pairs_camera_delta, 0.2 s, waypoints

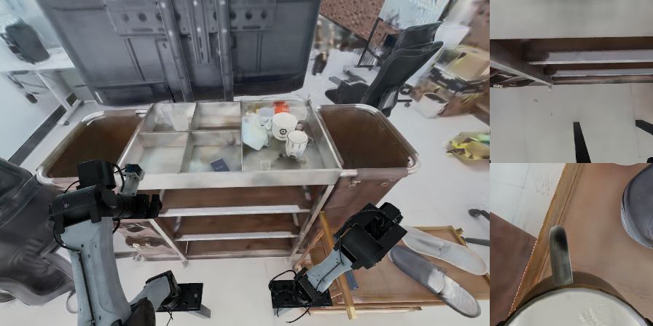R 550 299 830, 52 40 75, 35 70 -62, 80. L -310 134 599, 1 22 98, 100 -1 -1, 93. Camera 958, -2 -66 -75

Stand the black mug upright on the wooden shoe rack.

R: position x=+2 y=+28 z=+24 rotation rx=-0.6 ry=+1.0 rz=+1.3 grip=-28 | L: position x=+0 y=+0 z=+0 rotation rx=-0.1 ry=+0.0 rz=-0.1 grip=+1
